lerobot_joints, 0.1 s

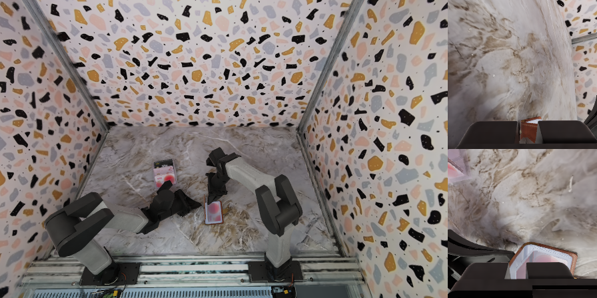R joints 31 106 77 -51 -25 26, 245 -53 73, -7 45 -89, 11 -88 -46, 0. L joints -44 97 26 42 2 -70, 250 -7 30, 61 -63 -48, 8 -55 83, 0. Camera -123 -90 870, 64 -3 -77, -2 -100 2
{"right_j1.pos": 31.0, "right_j2.pos": 105.8, "right_j3.pos": 77.5, "right_j4.pos": -50.5, "right_j5.pos": -25.3, "right_j6.pos": 26.2, "right_grip.pos": 0, "left_j1.pos": -44.2, "left_j2.pos": 96.9, "left_j3.pos": 26.4, "left_j4.pos": 41.9, "left_j5.pos": 1.5, "left_j6.pos": -70.5, "left_grip.pos": 0}

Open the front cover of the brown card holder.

{"right_j1.pos": 28.5, "right_j2.pos": 103.9, "right_j3.pos": 74.5, "right_j4.pos": -50.1, "right_j5.pos": -25.6, "right_j6.pos": 24.4, "right_grip.pos": 0, "left_j1.pos": -44.2, "left_j2.pos": 97.0, "left_j3.pos": 26.0, "left_j4.pos": 41.2, "left_j5.pos": 1.5, "left_j6.pos": -70.4, "left_grip.pos": 0}
